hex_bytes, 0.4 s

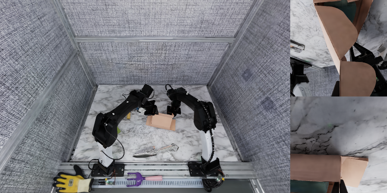R 204 836 472, -10 97 -24, 98 6 -20, 1. L 80 711 436, 62 79 -2, 21 -14 97, 2. Camera 881, 0 77 64, 100 0 0

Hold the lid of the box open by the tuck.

8337F87F4800800800FFF800800800800800800FFF
